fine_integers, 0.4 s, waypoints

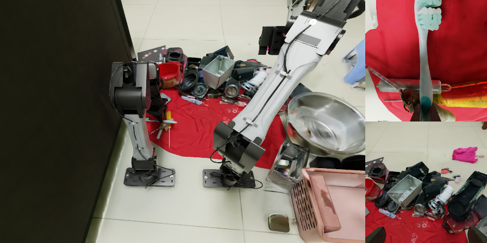R 262 -253 434, 88 0 -48, 0 -100 -1, 92. L 260 131 47, -24 -16 -96, 91 -37 -17, 10. Camera -251 0 730, 59 4 -81, 3 -100 -2
26182,-25268,43396,-26979,88,-15978,9220,26021,13086,4672,-25547,-17617,4575,1027

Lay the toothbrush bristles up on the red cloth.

26183,-25263,43397,-26967,87,-15964,9220,26389,13031,10066,-26507,-18613,2447,0
